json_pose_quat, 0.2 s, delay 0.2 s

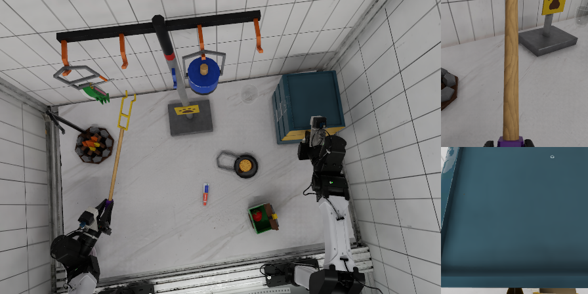R 466 -396 210, 75 -4 -66, -6 -100 -1, 0. L 336 305 135, 83 -49 -27, -50 -86 2, 20. Camera 283 -74 1164, 19 -3 -98, -14 -99 0
{"right": {"position": [0.466, -0.396, 0.210], "rotation": [0.007, 0.911, -0.029, 0.412], "gripper": 0.000}, "left": {"position": [0.336, 0.305, 0.135], "rotation": [0.165, 0.770, -0.202, 0.582], "gripper": 0.020}}

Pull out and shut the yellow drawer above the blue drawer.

{"right": {"position": [0.414, -0.392, 0.208], "rotation": [-0.001, 0.903, -0.023, 0.430], "gripper": 0.014}, "left": {"rotation": [0.165, 0.771, -0.201, 0.581], "gripper": 0.009}}
